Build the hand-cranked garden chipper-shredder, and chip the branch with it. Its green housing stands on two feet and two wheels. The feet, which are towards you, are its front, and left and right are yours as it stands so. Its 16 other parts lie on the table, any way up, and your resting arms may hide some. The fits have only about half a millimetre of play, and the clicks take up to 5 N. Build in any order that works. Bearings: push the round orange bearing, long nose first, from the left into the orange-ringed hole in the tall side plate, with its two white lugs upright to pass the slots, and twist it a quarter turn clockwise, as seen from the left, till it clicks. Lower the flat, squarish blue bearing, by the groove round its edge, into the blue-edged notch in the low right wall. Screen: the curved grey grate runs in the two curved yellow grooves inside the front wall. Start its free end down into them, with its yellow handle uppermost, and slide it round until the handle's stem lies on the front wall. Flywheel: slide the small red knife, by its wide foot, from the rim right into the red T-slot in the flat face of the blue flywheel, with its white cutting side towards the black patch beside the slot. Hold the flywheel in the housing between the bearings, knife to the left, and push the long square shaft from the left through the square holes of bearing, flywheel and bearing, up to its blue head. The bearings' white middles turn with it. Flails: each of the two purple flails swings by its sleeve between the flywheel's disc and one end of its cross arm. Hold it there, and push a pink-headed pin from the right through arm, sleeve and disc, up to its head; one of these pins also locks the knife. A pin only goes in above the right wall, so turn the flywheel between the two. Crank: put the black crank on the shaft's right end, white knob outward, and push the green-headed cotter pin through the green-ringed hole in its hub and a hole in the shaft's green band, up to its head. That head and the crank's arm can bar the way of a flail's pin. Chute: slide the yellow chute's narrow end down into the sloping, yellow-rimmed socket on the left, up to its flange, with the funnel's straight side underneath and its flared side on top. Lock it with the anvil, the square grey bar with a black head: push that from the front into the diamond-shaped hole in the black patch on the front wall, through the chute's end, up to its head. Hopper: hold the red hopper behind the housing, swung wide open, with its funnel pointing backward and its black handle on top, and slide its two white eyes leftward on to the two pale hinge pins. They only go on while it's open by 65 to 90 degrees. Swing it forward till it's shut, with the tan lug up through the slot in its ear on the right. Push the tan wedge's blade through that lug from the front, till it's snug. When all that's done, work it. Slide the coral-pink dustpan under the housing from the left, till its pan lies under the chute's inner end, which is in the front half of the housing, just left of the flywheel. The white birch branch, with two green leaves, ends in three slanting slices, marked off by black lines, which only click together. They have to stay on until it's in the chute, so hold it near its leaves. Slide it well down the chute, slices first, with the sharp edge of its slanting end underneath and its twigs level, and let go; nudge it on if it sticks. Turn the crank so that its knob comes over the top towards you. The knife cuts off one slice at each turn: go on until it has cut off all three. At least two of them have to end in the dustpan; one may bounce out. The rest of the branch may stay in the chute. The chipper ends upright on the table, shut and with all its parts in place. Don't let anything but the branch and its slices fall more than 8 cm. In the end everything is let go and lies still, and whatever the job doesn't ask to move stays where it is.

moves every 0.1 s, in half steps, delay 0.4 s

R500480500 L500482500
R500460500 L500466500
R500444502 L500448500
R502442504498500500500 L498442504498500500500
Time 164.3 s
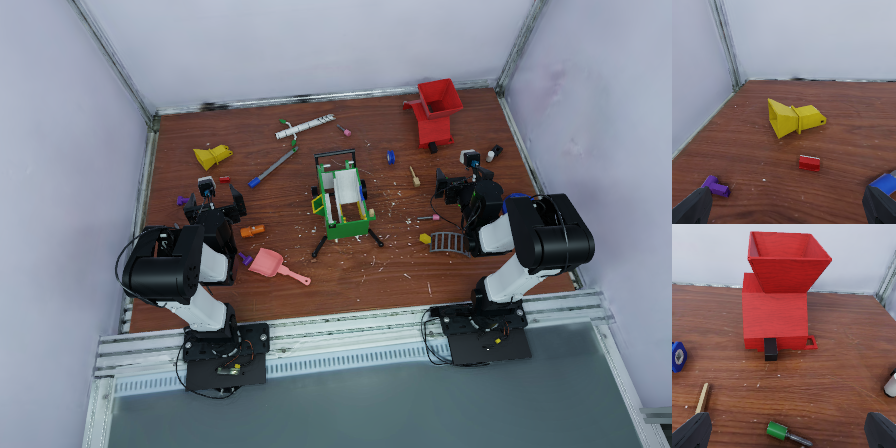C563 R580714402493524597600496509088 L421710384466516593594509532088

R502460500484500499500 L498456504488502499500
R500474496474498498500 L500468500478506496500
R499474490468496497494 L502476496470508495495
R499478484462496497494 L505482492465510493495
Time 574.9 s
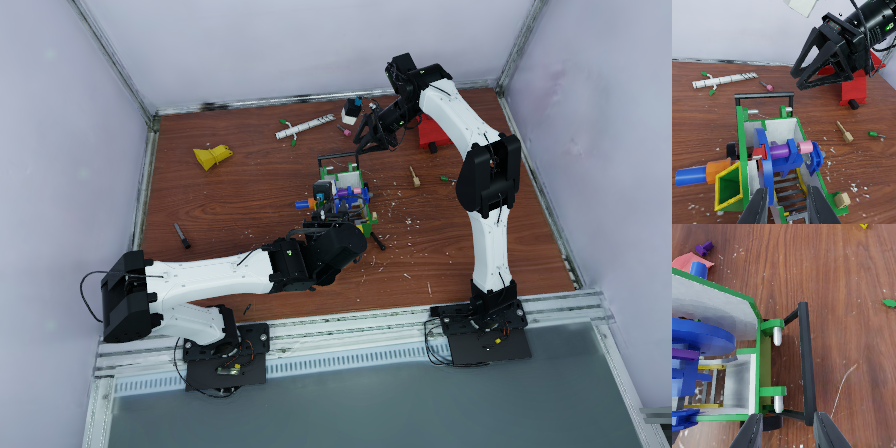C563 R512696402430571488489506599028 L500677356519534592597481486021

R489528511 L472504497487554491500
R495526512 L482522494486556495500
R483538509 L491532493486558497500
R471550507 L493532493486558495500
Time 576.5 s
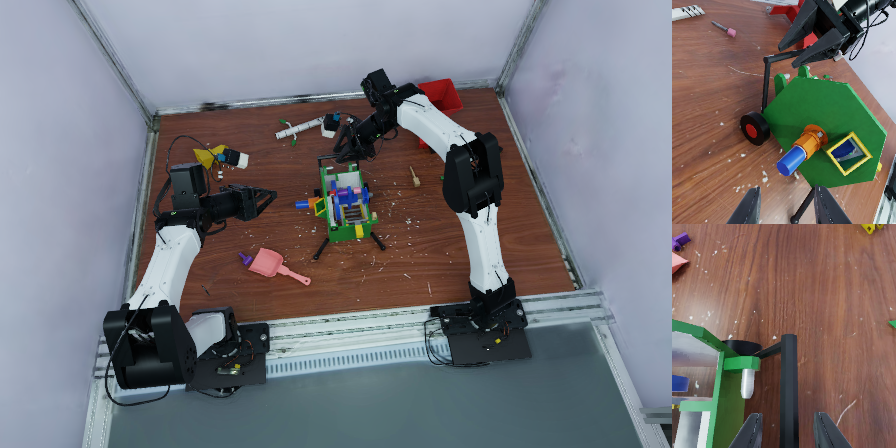C563 R501705404429570490487501599020 L465690369574543551567447447030

R500500500500500500491 L521522492499546470500
L533520491497544468500
L539520489493542467500
L535506485495530469500
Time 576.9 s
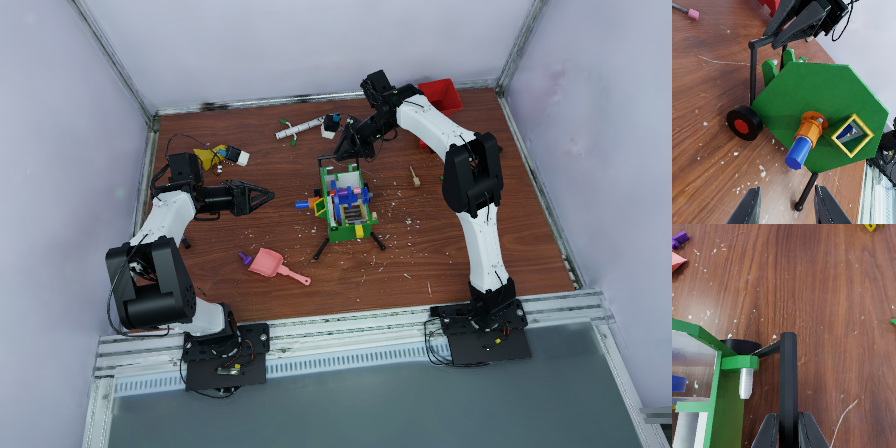C563 R501706404429570490487501599010 L463698373588537529547440435030

L542494484495524471505
L542484484494516473505
L541484492492514475500
L537490495488510477500
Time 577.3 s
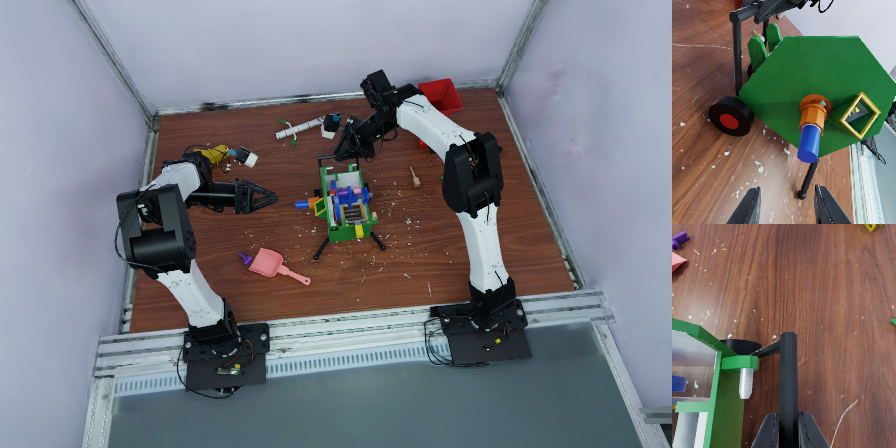C563 R501706404429570490487501599010 L465704374594532511530436429030

L530492497488506479500
L524490498488504481500
L524488500488500483500
L524488502489498485500
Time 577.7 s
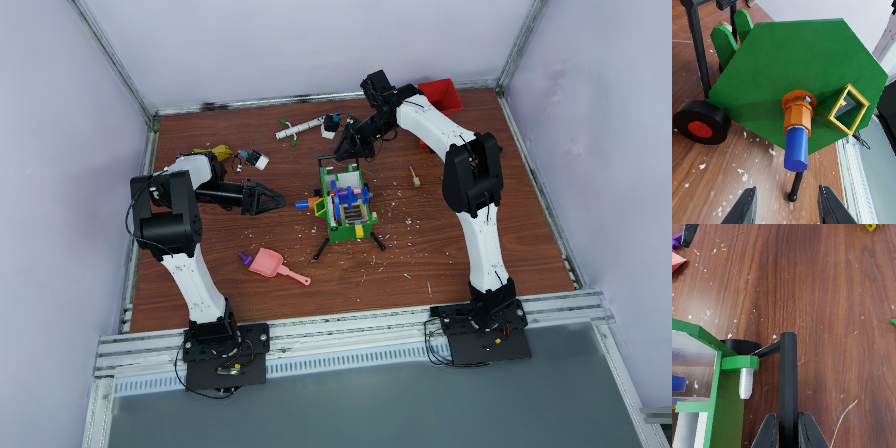C563 R501706404429570490487501599010 L470705372596527499518435426034

L526490502489496485500
L522492502489494485500
L516490501489494485500
L510486501489494487500
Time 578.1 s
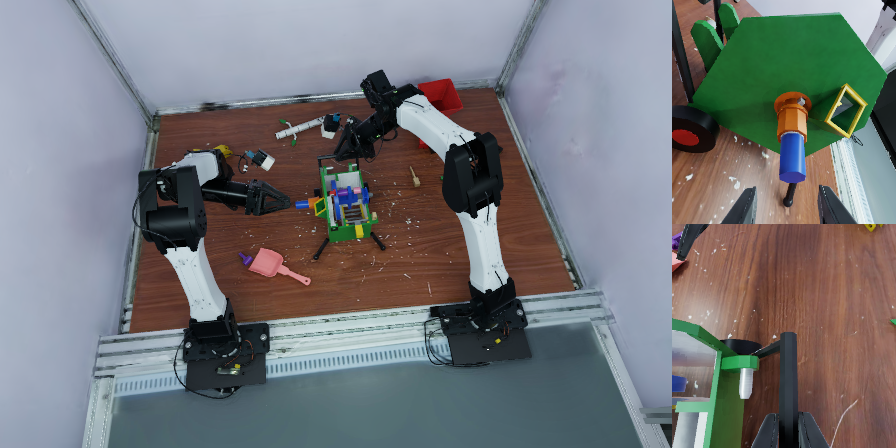C563 R501706404429570490487501599010 L473706372597524494512434426034

L510484501491494487500
L510484501491494487500
L510484499491494487500
L508484499493496487500
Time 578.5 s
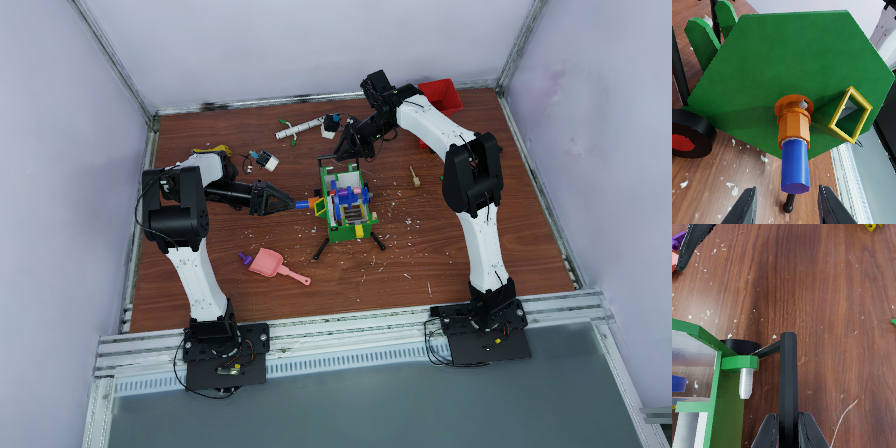C563 R501706404429570490487501599010 L475707372597524494512433427034

L506486499495496489500
L502488500497498494500
L502494498
hold
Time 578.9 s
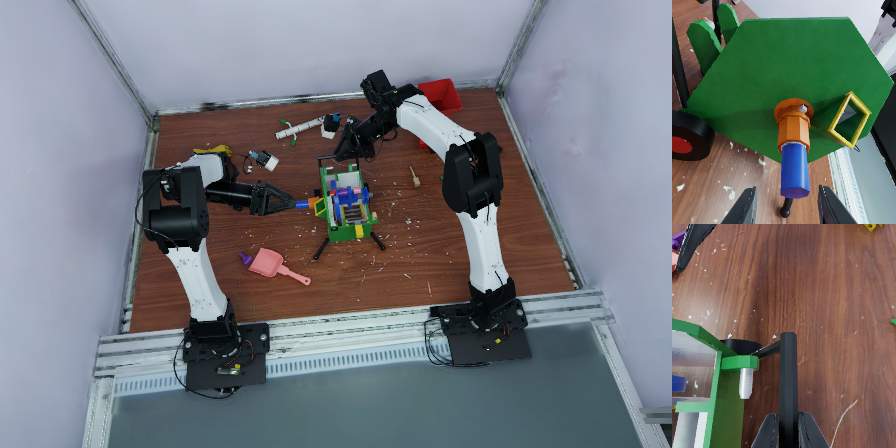C563 R501706404429570490487501599010 L476706372598521495511431428034

hold
hold
hold
hold
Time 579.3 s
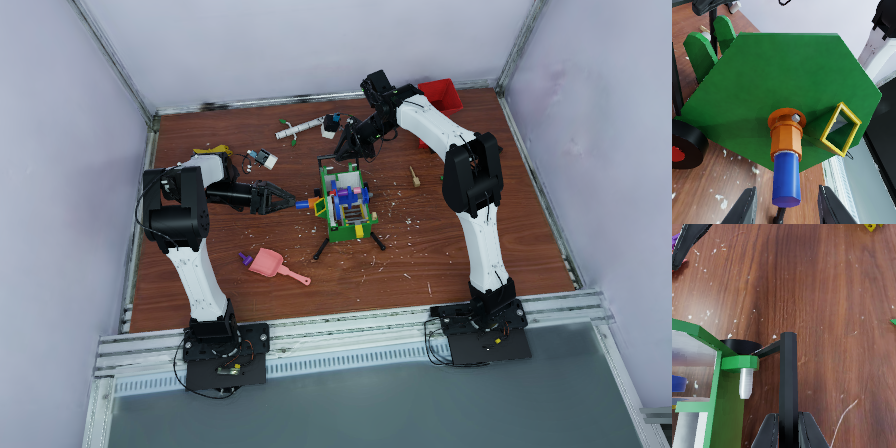C563 R501706404429570490487501599010 L476705372598517496510429430034

L508504499
L516506499
L530508499
L536506503
